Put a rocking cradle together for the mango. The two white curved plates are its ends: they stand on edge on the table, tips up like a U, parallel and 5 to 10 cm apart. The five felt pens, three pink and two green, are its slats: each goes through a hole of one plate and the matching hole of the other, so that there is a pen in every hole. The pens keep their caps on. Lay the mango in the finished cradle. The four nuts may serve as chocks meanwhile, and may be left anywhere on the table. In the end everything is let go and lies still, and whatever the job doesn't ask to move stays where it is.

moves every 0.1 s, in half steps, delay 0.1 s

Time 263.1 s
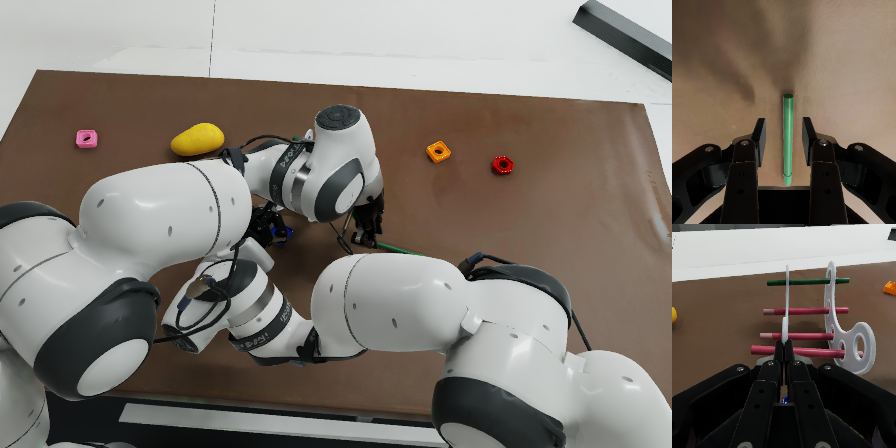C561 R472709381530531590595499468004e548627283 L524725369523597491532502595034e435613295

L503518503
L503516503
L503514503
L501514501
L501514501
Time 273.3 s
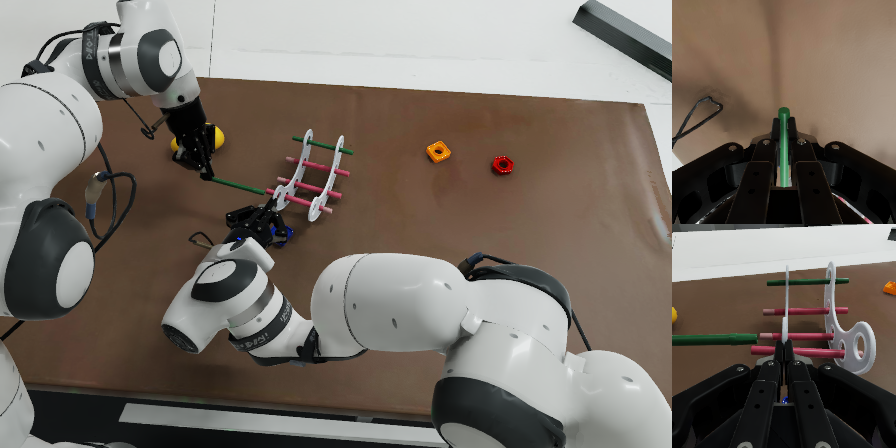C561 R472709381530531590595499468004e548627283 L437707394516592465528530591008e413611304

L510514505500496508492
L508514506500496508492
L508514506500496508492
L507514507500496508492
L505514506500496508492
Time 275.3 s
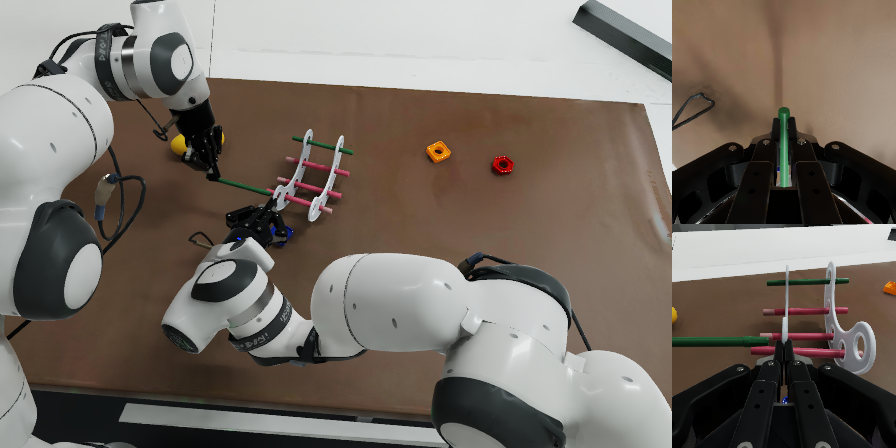C561 R472709381530531590595499468004e548627283 L440709395513593466525530592008e414612305

L499500496
L499498496
L499498496
L500498497
L499498499
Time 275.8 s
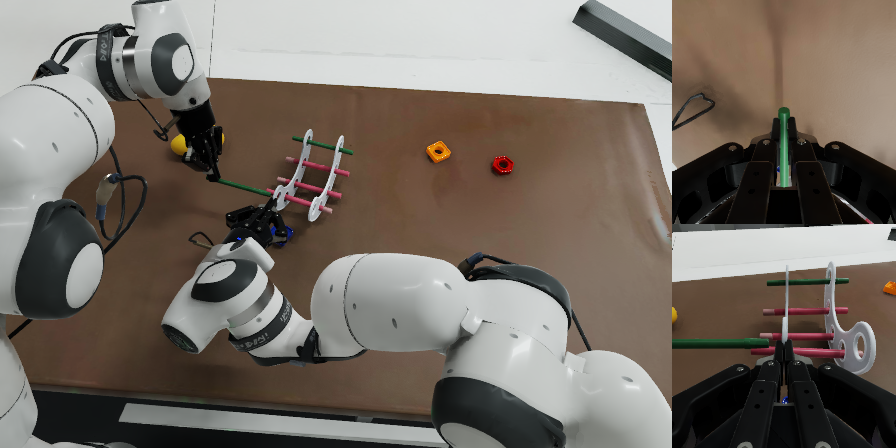C561 R472709381530531590595499468004e548627283 L440709395513593465525531592008e414612305

hold
L501496499
L503496497501500501492
L507496496
L507496496
L509496495
L509498495
L509498495
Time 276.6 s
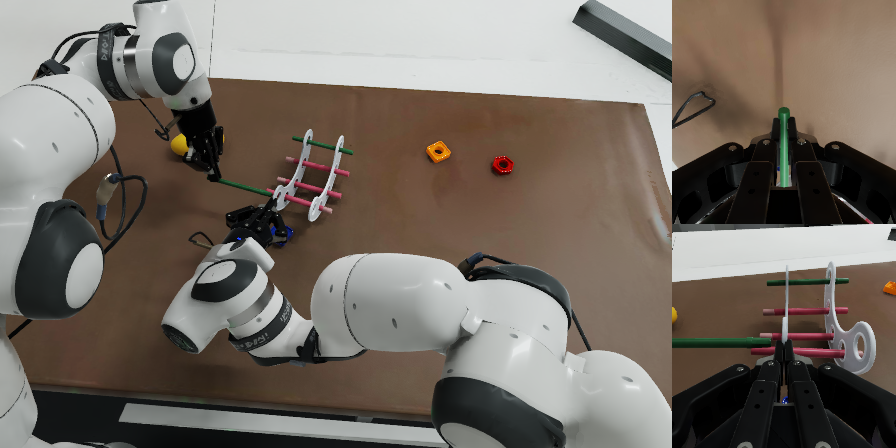C561 R472709381530531590595499468004e548627283 L441709395513593465525531592008e414612305

L509498495
L509498495
L510498496
L509498495
L507498496
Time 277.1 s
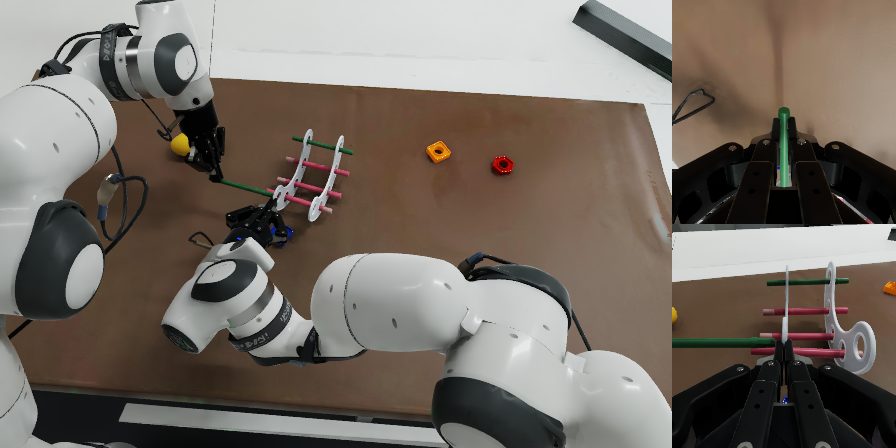C561 R472709381530531590595499468004e548627283 L442709394513593464525532591008e415612305

L507498496
L507498496
L507498496
L509498497
L507498496
L506498497
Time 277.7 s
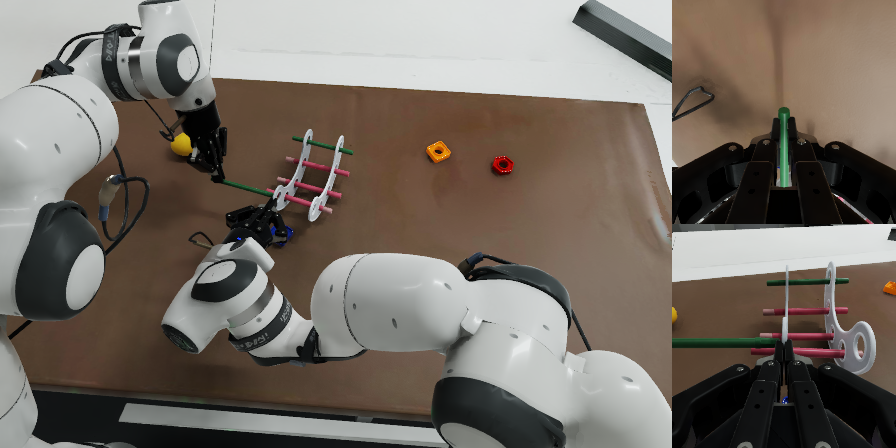C561 R472709381530531590595499468004e548627283 L443709394513593464525532591008e415612305

L503498497
L501498499
L501498499
L501498499
L504498499
L504498499
L503498497
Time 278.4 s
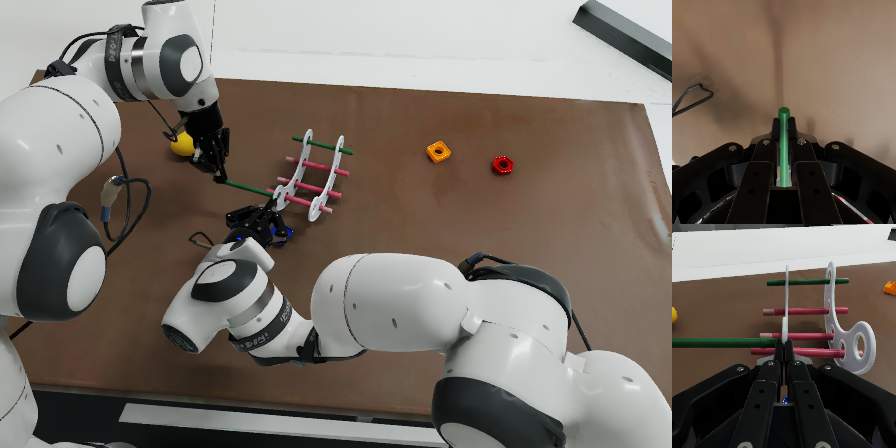C561 R472709381530531590595499468004e548627283 L444709394512593464525532591008e415612305

L501498499
L500498497
L500498497
L503498497
L502498496
L502498496
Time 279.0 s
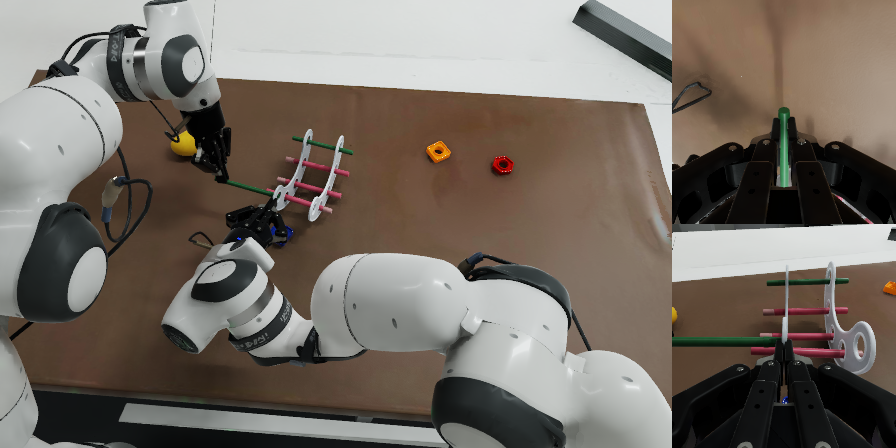C561 R472709381530531590595499468004e548627283 L445709394512593465525531592008e416612305

L502498496
L500498494
L500498494
L500500494
L499502496
L499502496
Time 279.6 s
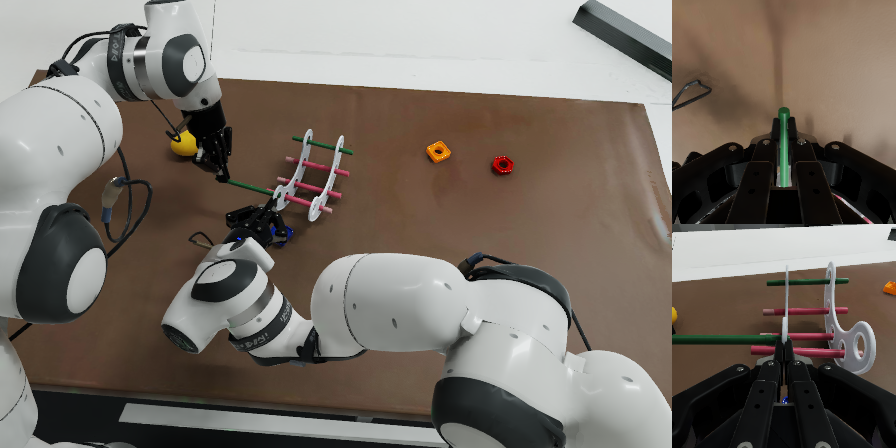C561 R472709381530531590595499468004e548627283 L445709394512593465525531592008e416612304

L499502496
hold
hold
hold
hold
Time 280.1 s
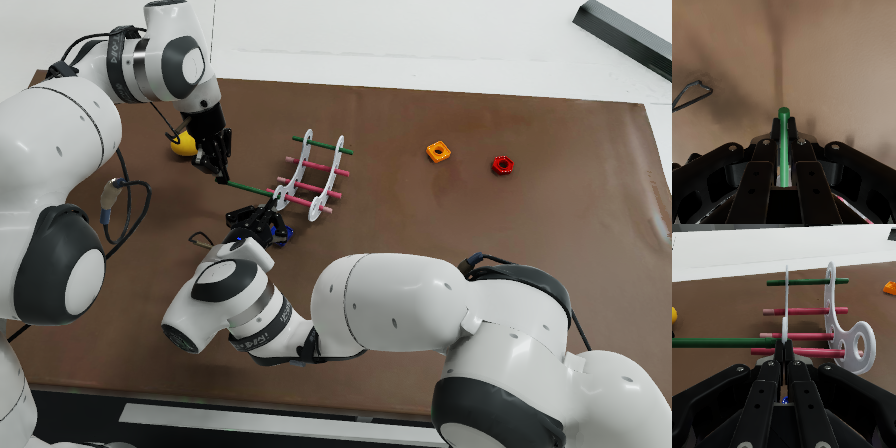C561 R472709381530531590595499468004e548627283 L445709393512593465525531592008e416611304

hold
L506500500500502500492
L511500498
L516500496
L519500496
L520500498
L521500496
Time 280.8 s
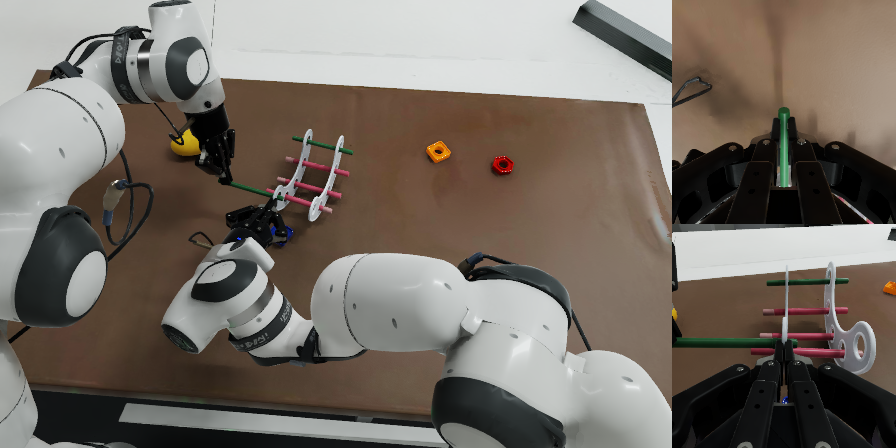C561 R472709381530531590595499468004e548627283 L447709393512593465526531591008e416611304

L521500496500502500492
L521500496
L521500496
L521500496
L521500496
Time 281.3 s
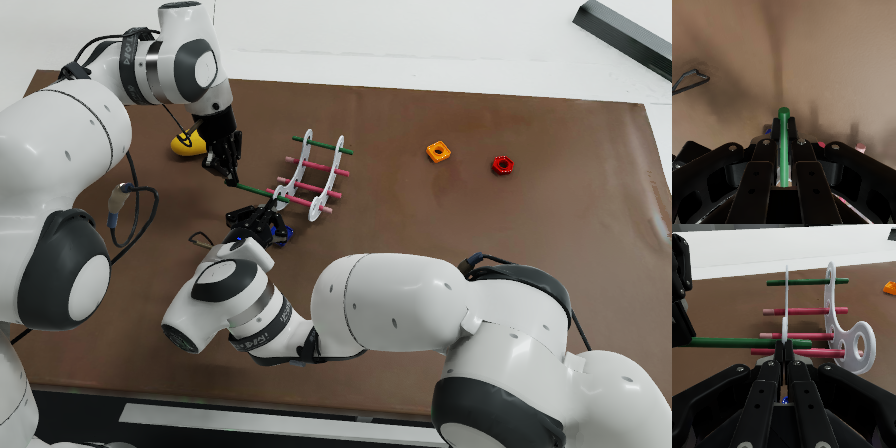C561 R472709381530531590595499468004e548627283 L450709392511593465527531591008e417611303

L523500495500500500492
L523502495
L523502495
L523502495500500503492
L523500495
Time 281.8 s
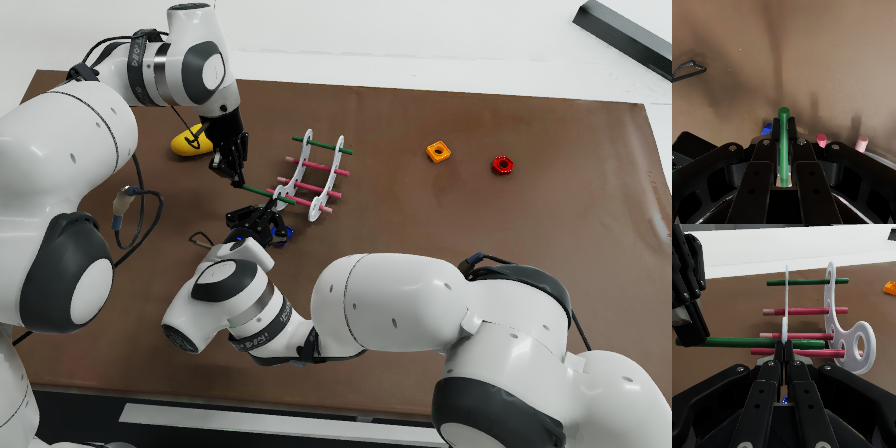C561 R472709381530531590595499468004e548627283 L453709391511593465527531591008e418611303

L523500495
L523500495
L521500496
L520500498
L517500498
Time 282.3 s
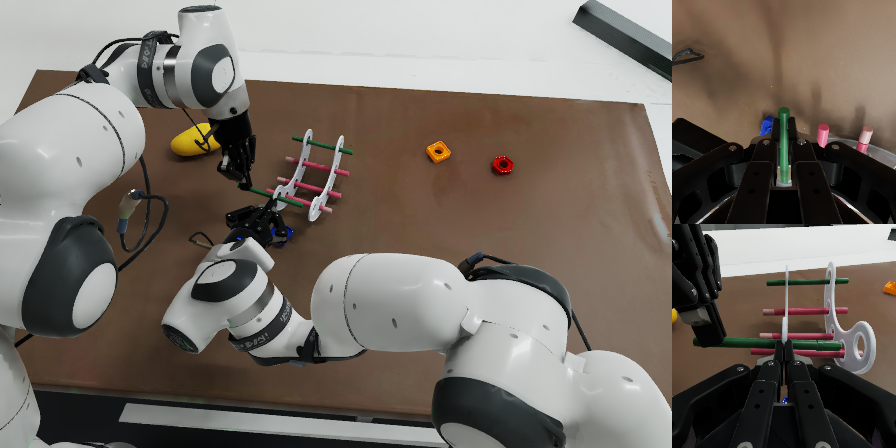C561 R472709381530531590595499468004e548627283 L457709390510593465527531591008e420611302

L517502498500500503492
L514502498
L514500498
L513500499
L511500500
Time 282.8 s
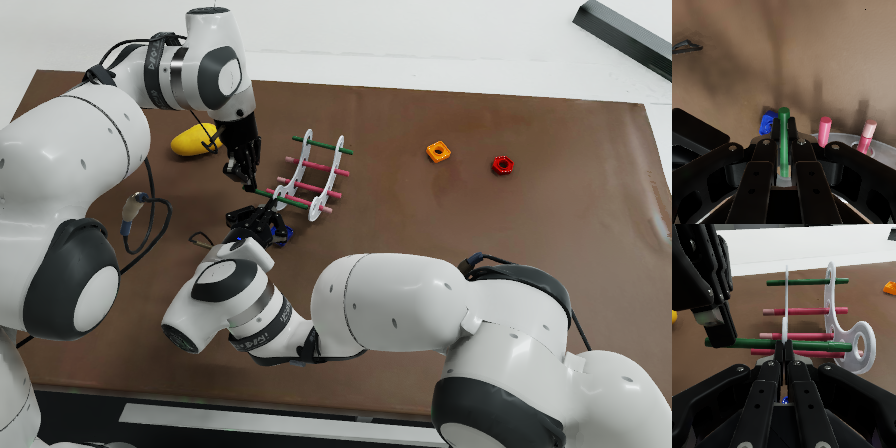C561 R472709381530531590595499468004e548627283 L460709389509593466526531591008e420611302

L510500502
L507500502
L507500502
L506500503
L507500502
L507500502501500501492
L507500502
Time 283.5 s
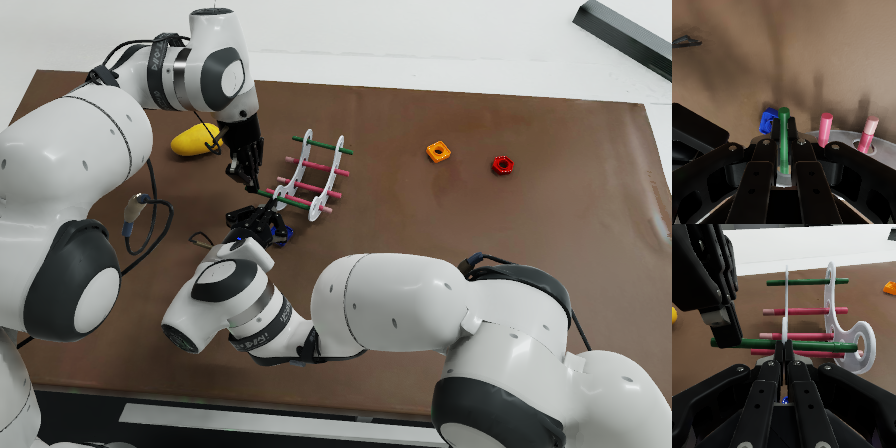C561 R472709381530531590595499468004e548627283 L461709388509594466526531591008e421611302

L507500502
L506500500
L504500502
L503500500
hold
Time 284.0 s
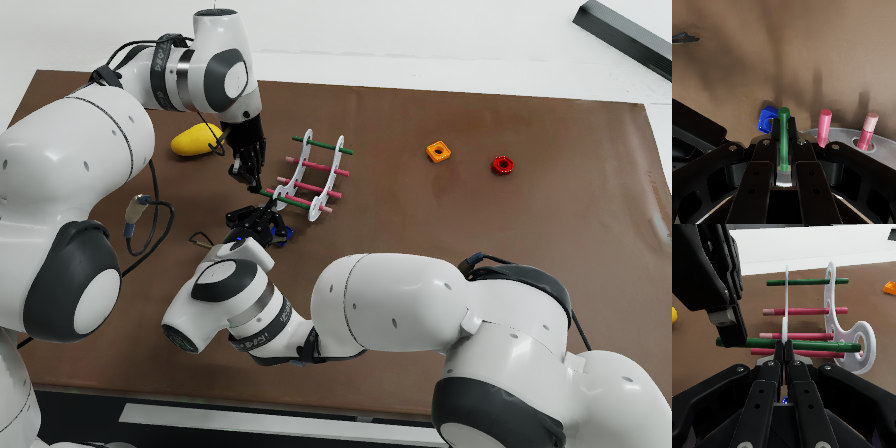C561 R472709381530531590595499468004e548627283 L462709388508594466526531591008e421611302

L503500500
hold
L504500502
L503500500
L503500500
hold
L501500501
L501500501
L503500500
L504500502
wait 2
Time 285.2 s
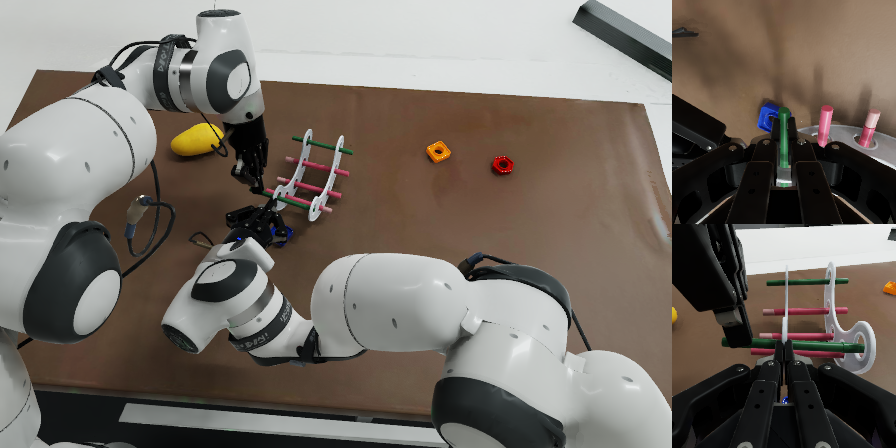C561 R472709381530531590595499468004e548627283 L463709388508594466526531591008e421611302

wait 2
L503500500
L506502500
L508502500
L510502499
L510502499
L510502499
L510502499
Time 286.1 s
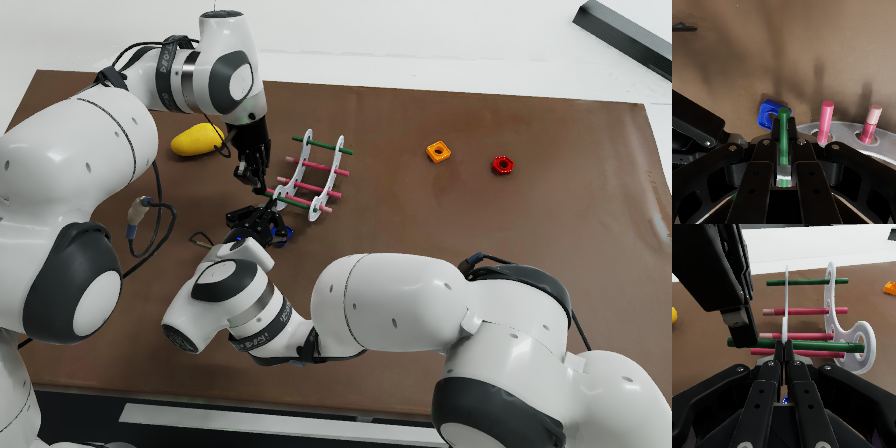C561 R472709381530531590595499468004e548627283 L465709387508594466526531591008e421611302

L510502499
L510502499
L510504499
L510504499
L513504499
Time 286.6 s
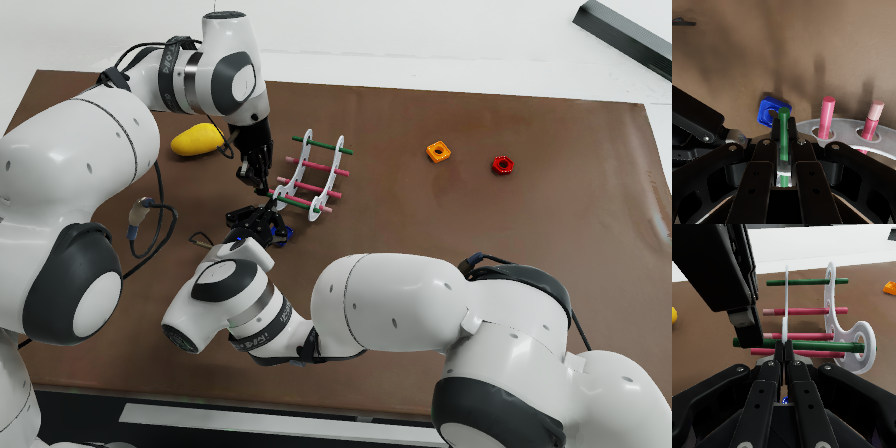C561 R472709381530531590595499468004e548627283 L466709387508594466526531591008e422611302

L513504499
L510504499
L510504499
L508504500
L507504502
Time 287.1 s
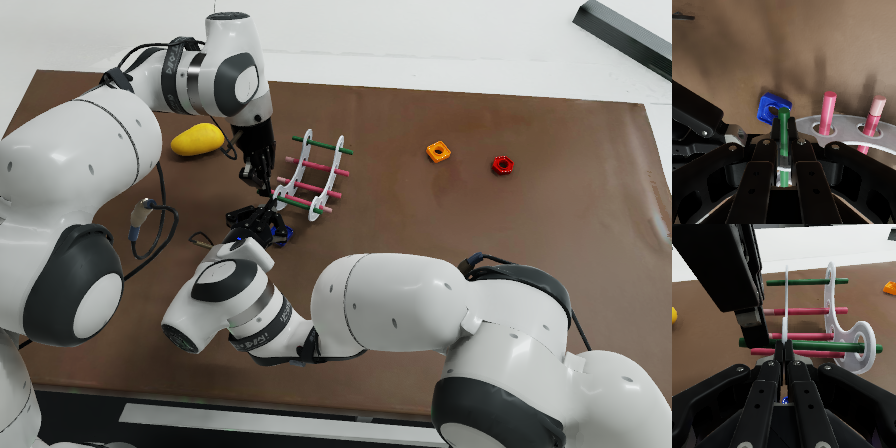C561 R472709381530531590595499468004e548627283 L467709386508594466526531591008e422611301

L506504500
L504504502
L504504502
L504504502
L504504502
L504504502
L503504503
L500504503
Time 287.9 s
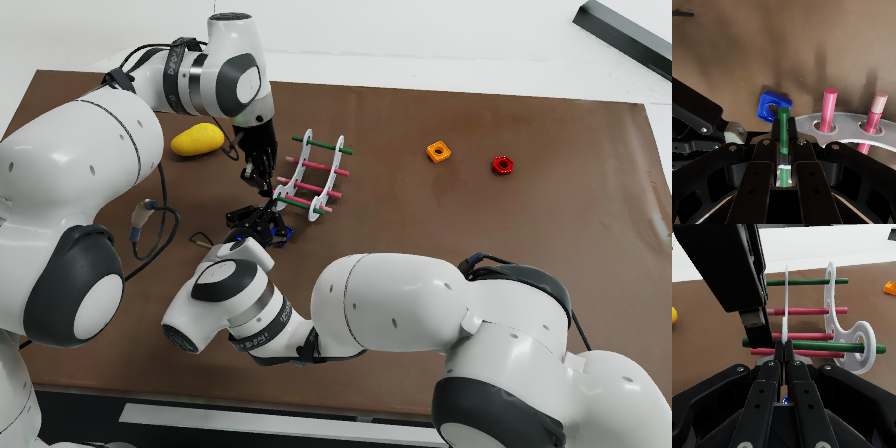C561 R472709381530531590595499468004e548627283 L468709386508594466526531591008e422611301

L500504503
L500504503
L500504503
hold
hold
hold
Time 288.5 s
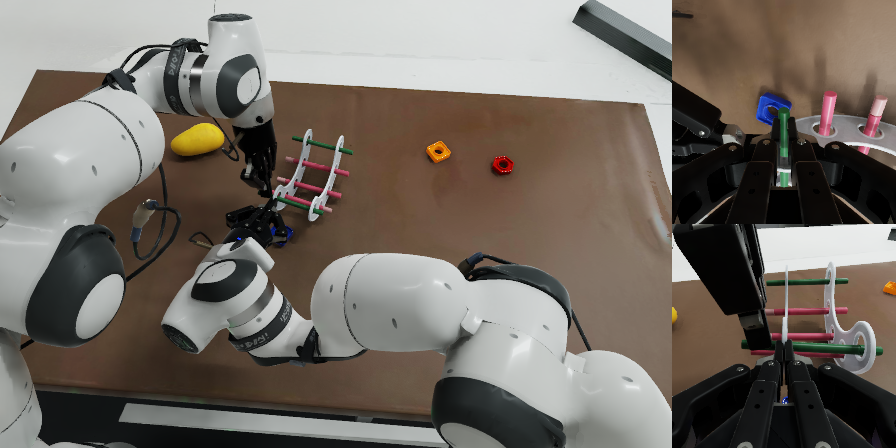C561 R472709381530531590595499468004e548627283 L468710386508594466526531592008e422611301

L504498502
L504498502499500499514
L503498503499500499513
L501498501499500499513
hold
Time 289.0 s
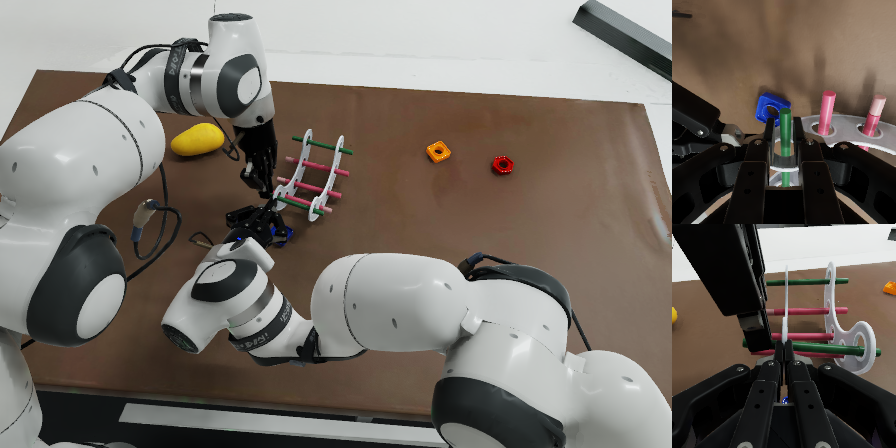C561 R472709381530531590595499468004e548627283 L468710387508594466526531592020e423612302

hold
hold
hold
hold
hold
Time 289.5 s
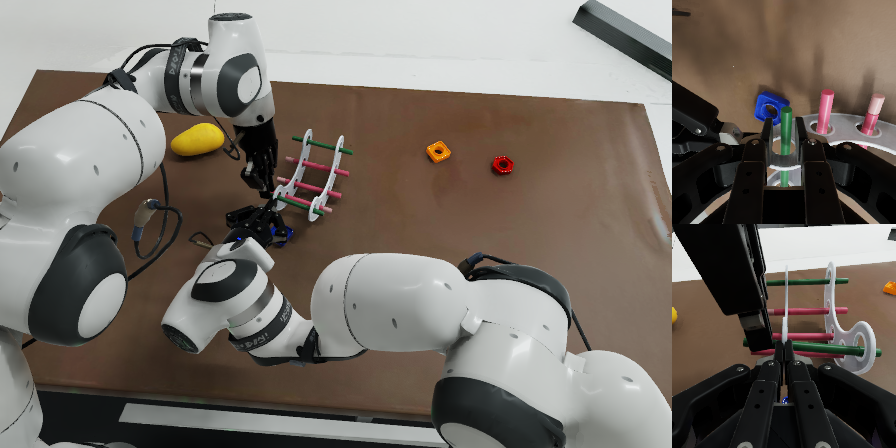C561 R472709381530531590595499468004e548627283 L468710387508594466526531592021e423612302

hold
hold
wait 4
L490486507
L481472515
L462460533503496500500
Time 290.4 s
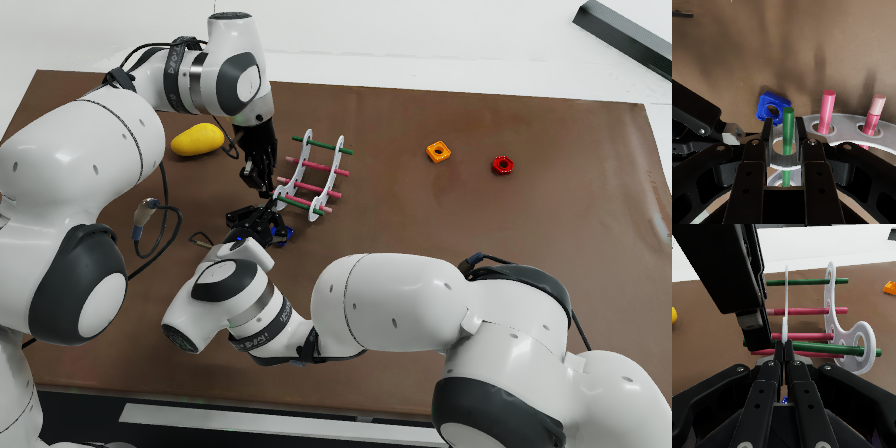C561 R472709381530531590595499468004e548627283 L468710387508594466526531591021e423612302

L446454551506492503500
L449462548507492504500
L442476555510486507500
L440490562512480513500
L439498563514476515500
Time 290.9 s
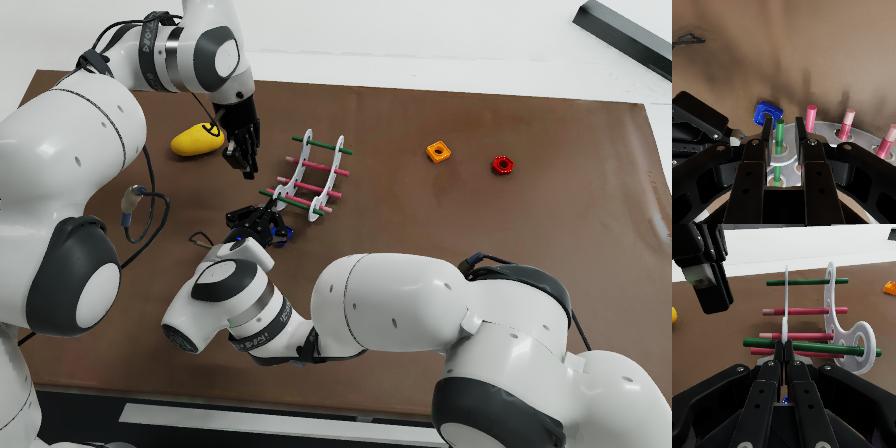C561 R472709381530531590595499468004e548627283 L459702394510594468521529593021e420612303

L434506570516472517540
L430510577518470519540
L433512574518470519540
L430512577518470519540
L427512580518468519539
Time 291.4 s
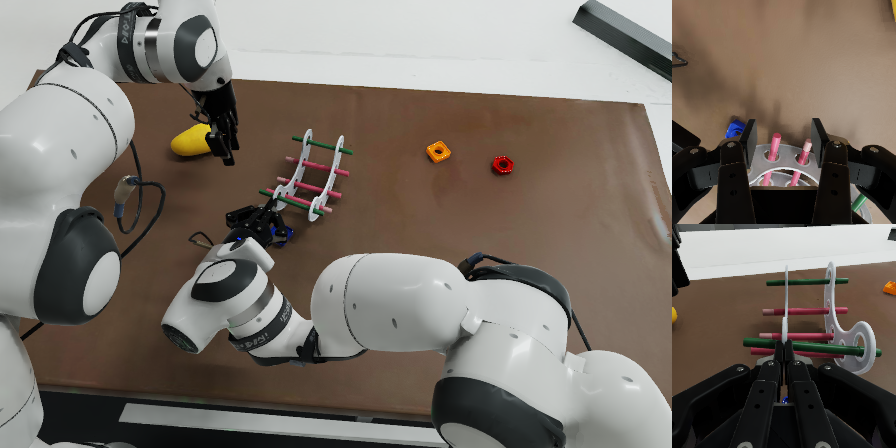C561 R472709381530531590595499468004e548627283 L448702405509597476504523597055e419613305

L431512576519470518527
L428512578519468518514
L427512580519468518500
L430510574518470516500
L431510576519470515500
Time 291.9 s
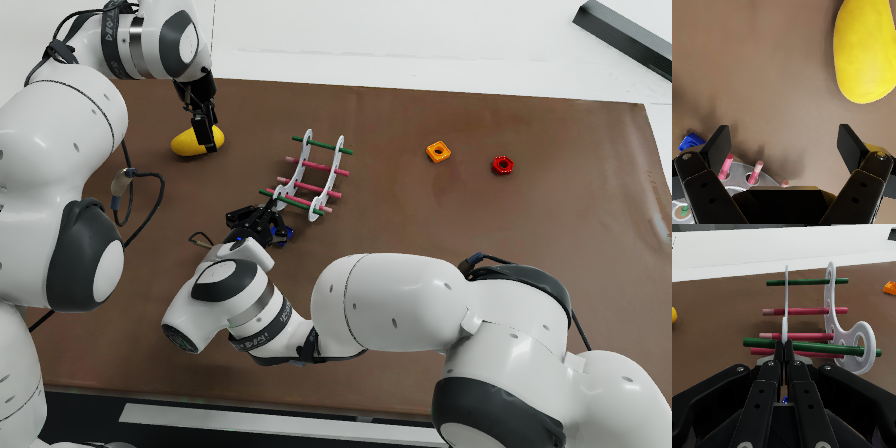C561 R472709381530531590595499468004e548627283 L437704417507599486484515598088e417616309

L435512572518472513500
L441510563515474513500
L450510555514478512500
L462506544512482510500
L471510536511486509500
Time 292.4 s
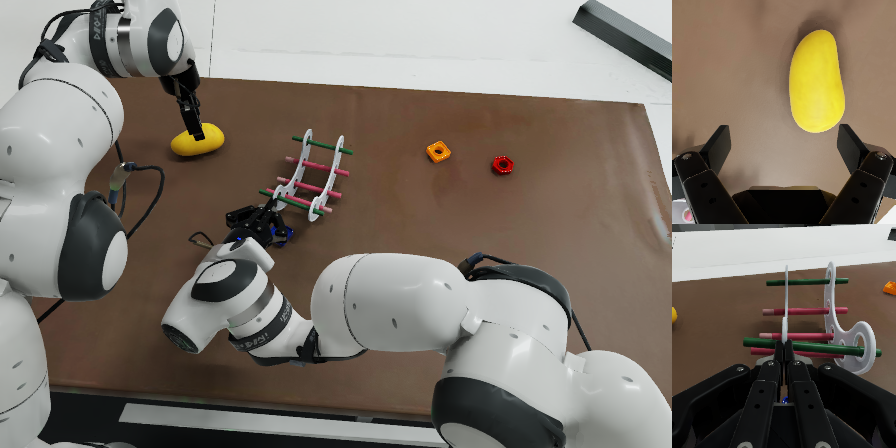C561 R472709381530531590595499468004e548627283 L427706427504600494470507595088e416619312

L476514530508488509500
L478516526507490507500
L479516525507492507500
L479516525507492507500
L479514525508492506500
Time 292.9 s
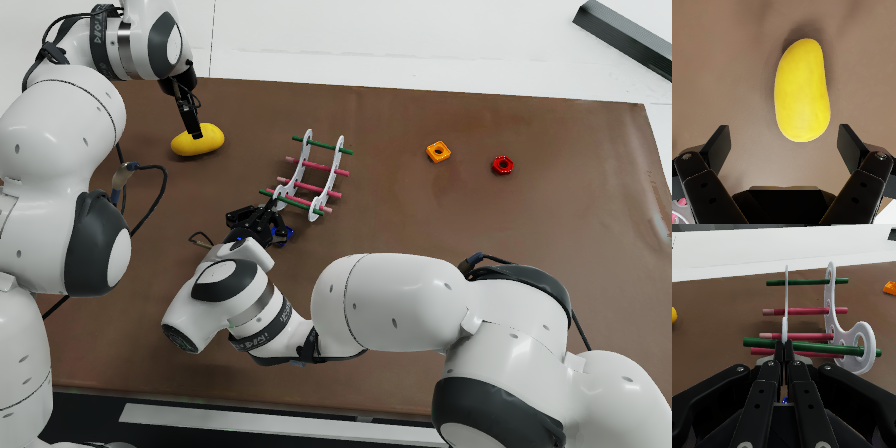C561 R472709381530531590595499468004e548627283 L425709429503600496466505594088e416620314

L479512525508492506500
L482508522508492506500
L487504518505492506500
L490502515505494506500
L490500515505494506500
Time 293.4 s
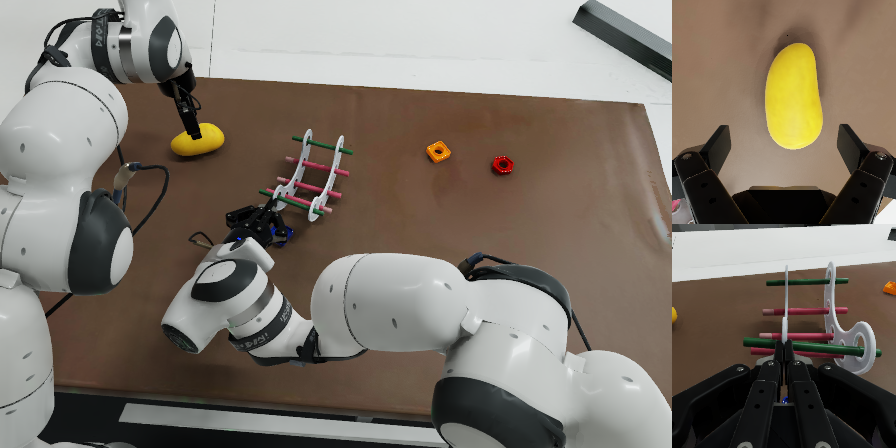C561 R472709381530531590595499468004e548627283 L423711431502600497464503593088e416621315

L490500512505496506500
L490498512505496506500
L490500510504496504500
L490500507
L493500504
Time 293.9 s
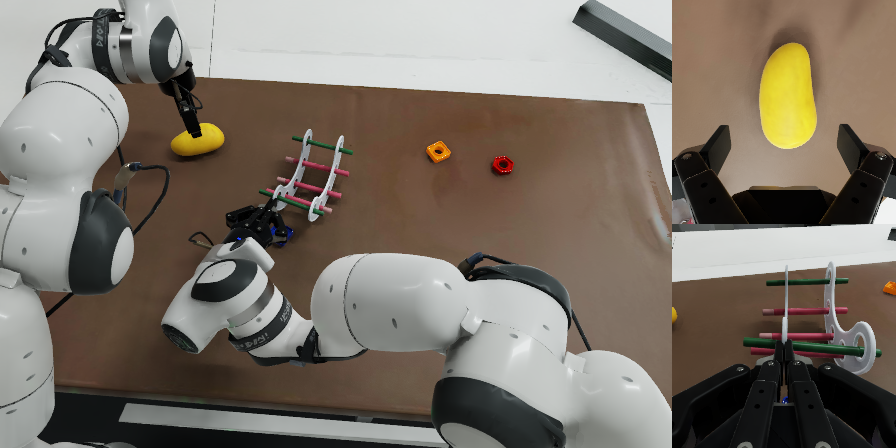C561 R472709381530531590595499468004e548627283 L423711433501600499462501593088e417622315

L496500501
hold
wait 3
L501514499
L501528499
L501540499
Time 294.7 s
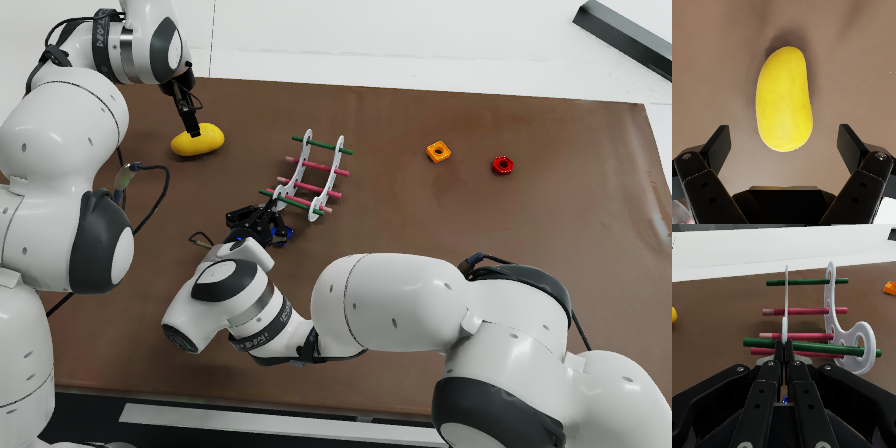C561 R472709381530531590595499468004e548627283 L422712433500600500462500593088e417622315

L502548496
L503550494
L505546490
L506534489
L507526488
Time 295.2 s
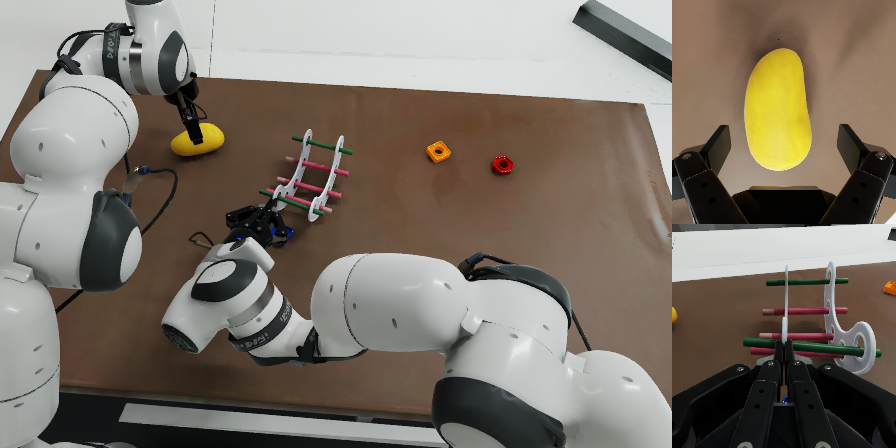C561 R472709381530531590595499468004e548627283 L421719434498600500462499593088e417625317

L507522488
L507520488
L509522489
L509518489
L509518489
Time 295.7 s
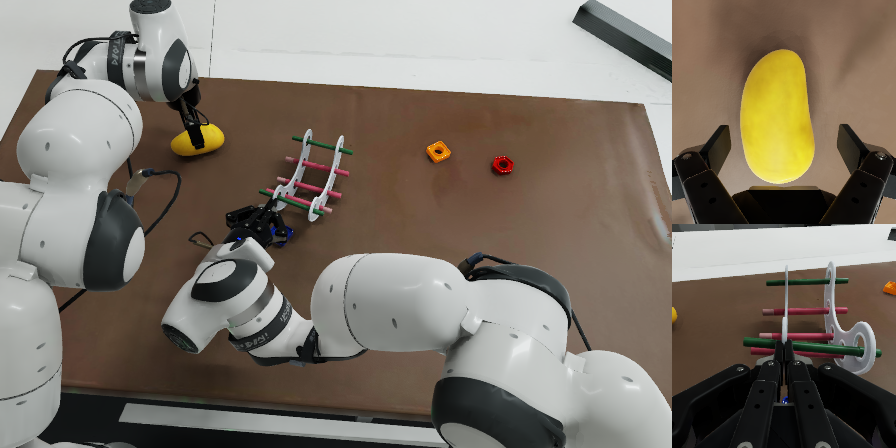C561 R472709381530531590595499468004e548627283 L421723434497600500462499593088e418626318

L509516489
L509514489
L509514486500500494500
L510510488500500494500
L509508486499500493500
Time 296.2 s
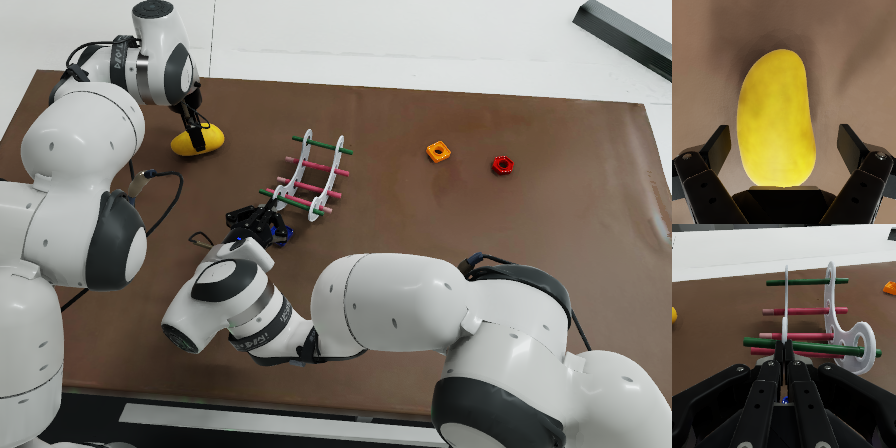C561 R472709381530531590595499468004e548627283 L421725434497600500462499593088e418627318

L509504486499500493500
L509504486499500493500
L510504488499500493500
L510504488499500493500
L509502489500500494500
L507498490
L506494492
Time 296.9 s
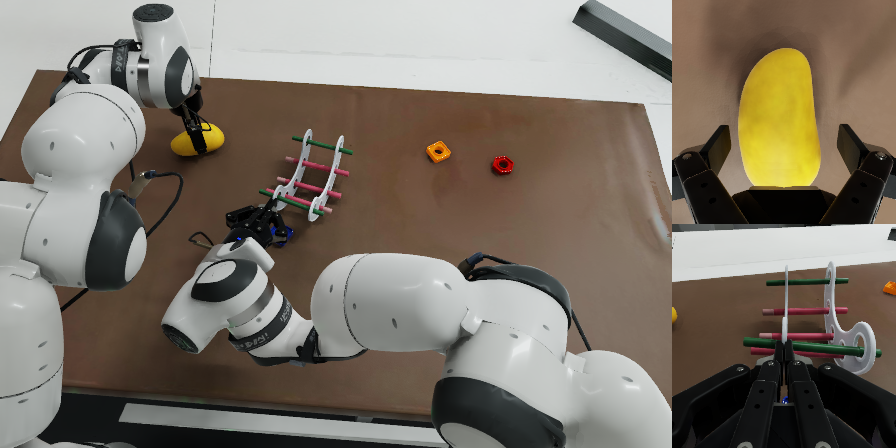C561 R472709381530531590595499468004e548627283 L421727434498600500462499592088e418626318

L503492492
L502490493
L500492494
L502496496
hold
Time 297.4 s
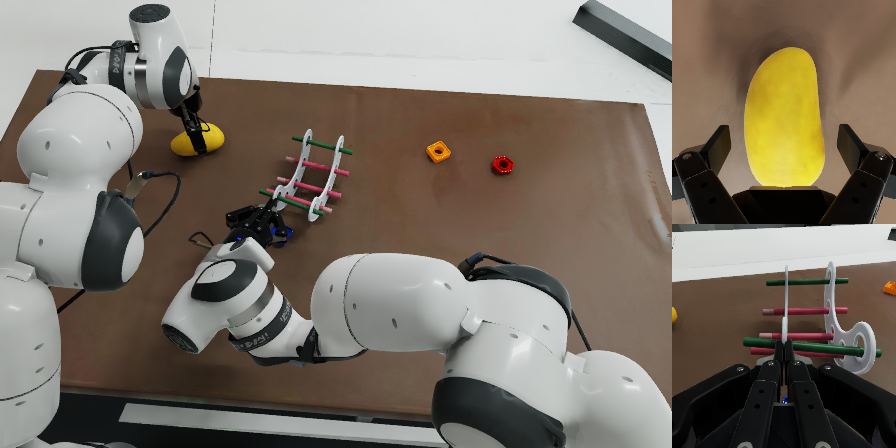C561 R472709381530531590595499468004e548627283 L422726433500600500462500592088e418625317

hold
hold
hold
hold
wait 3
L500500503500500500460
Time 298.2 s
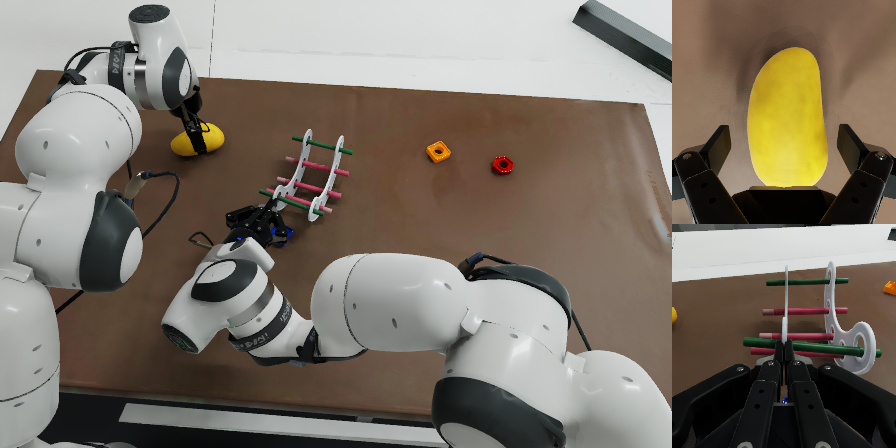C561 R472709381530531590595499468004e548627283 L422726432500600500462500593088e418625317

L500500503500500500460
L500500503500500500460
L500500503500500500460
L499502501499500501460
L499502501499500501460
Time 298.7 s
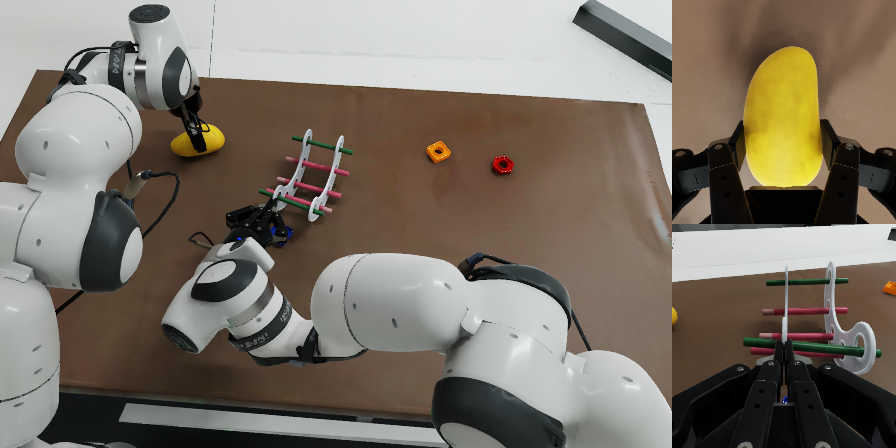C561 R472709381530531590595499468004e548627283 L422726432500600500462500593061e418625317

L499502501499500501460
hold
hold
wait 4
L498502504
L498502504
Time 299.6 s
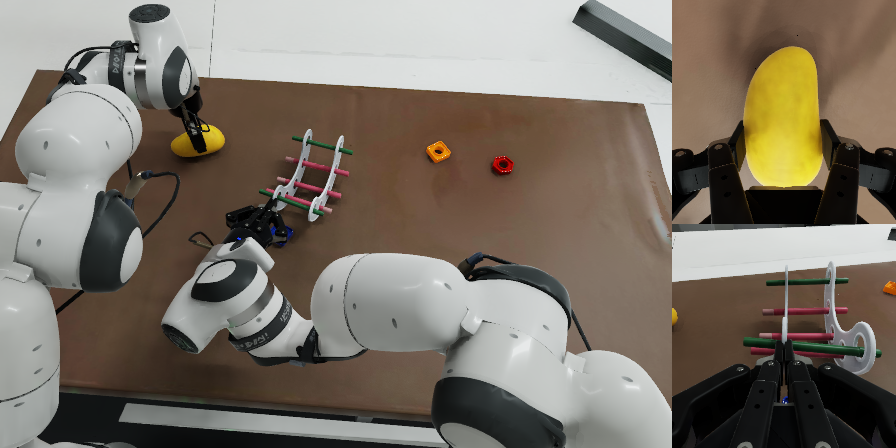C561 R472709381530531590595499468004e548627283 L422726432500600500462500593061e418625317

L498502504
L498502504
hold
hold
hold
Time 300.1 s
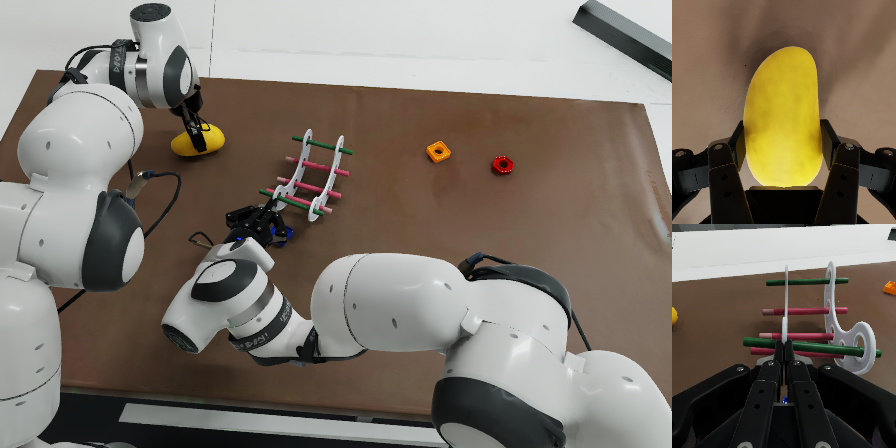C561 R472709381530531590595499468004e548627283 L422726433500600500462500593061e418625317

L500482500500504500490
L501464499500510500490
L510446493500526500490
L522434488500538500490
L532428478500548500490
L538424470500552500490
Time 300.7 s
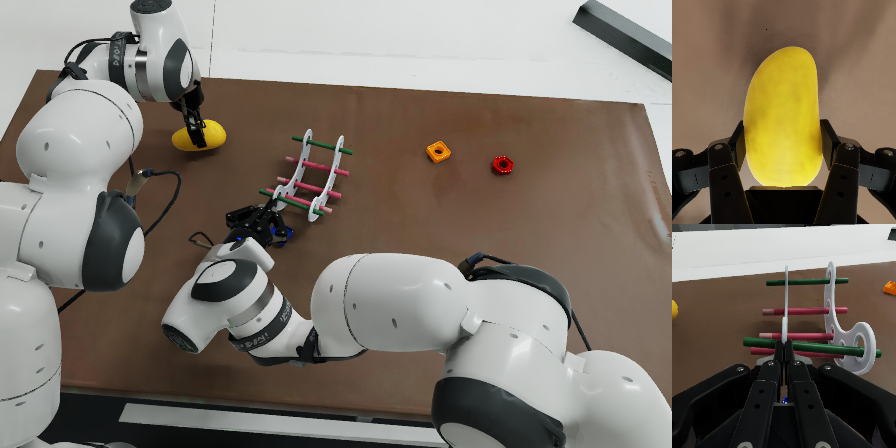C561 R472709381530531590595499468004e548627283 L424722433500600499474501597061e418625317

L542424466501554501490
L544426462501554501490
L544430459501554501490
L544434456500554500490
L542436455500554500490
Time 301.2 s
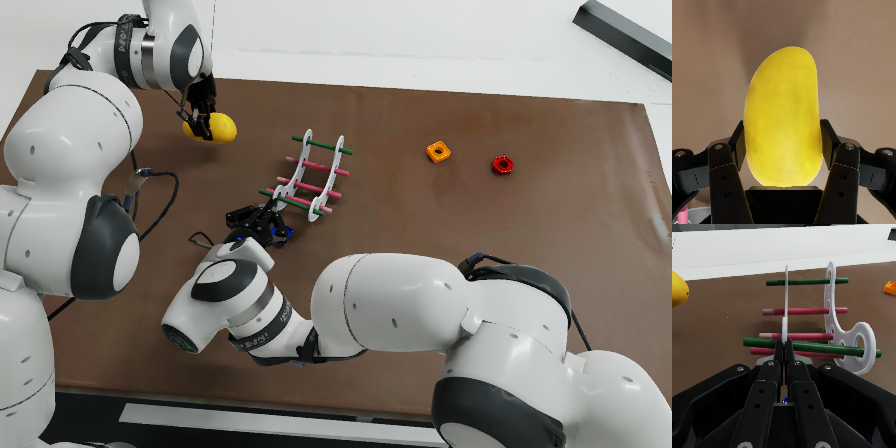C561 R472709381530531590595499468004e548627283 L433712431500600500507500600061e419621314

L541436453499554501490
L541436453500556503490
L541436453501556501490
L542436455501556501490
L542436455501554501490
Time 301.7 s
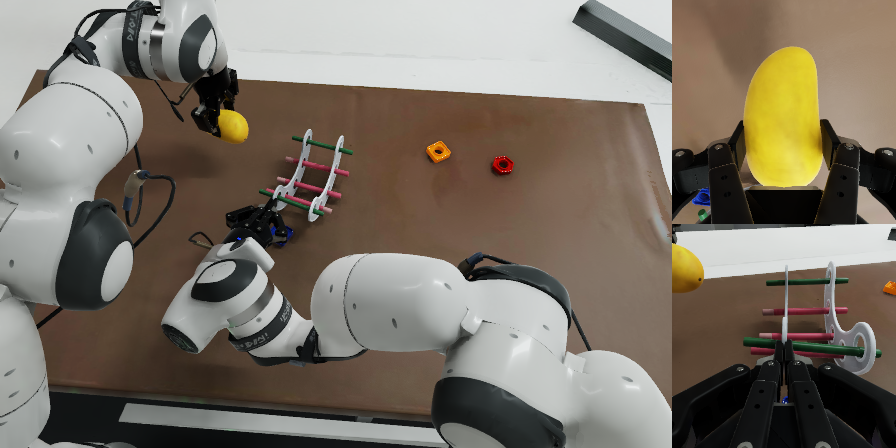C561 R472709381530531590595499468004e548627283 L443704426501600499541500591061e419618310

L541440453503554503490
L542442455503554503490
L547448453503556503490
L548452452501556504490
L548458452501556504490
